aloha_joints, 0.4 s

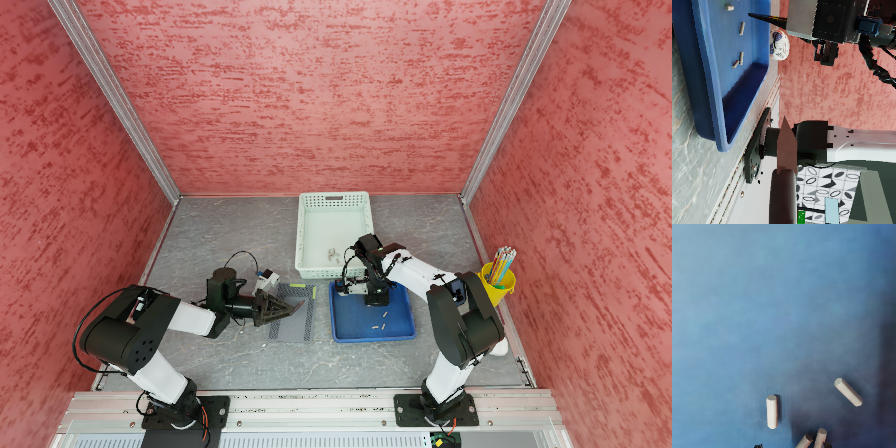R joints 25 98 63 -50 0 -62, 284 -170 41, 8 4 -100, 100 -5 8, 24. L joints -18 95 22 46 73 -65, 218 65 103, -5 -99 -14, 2 -14 99, 10. Camera -133 -58 888, 64 -1 -77, -1 -100 0
[-0.310, 1.665, 0.384, 0.804, 1.277, -1.131, 0.10, 0.445, 1.717, 1.101, -0.868, -0.004, -1.080, 0.25]

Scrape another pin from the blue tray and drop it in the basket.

[-0.310, 1.665, 0.384, 0.804, 1.277, -1.131, 0.00, 0.444, 1.720, 1.094, -0.884, 0.002, -1.094, 0.25]
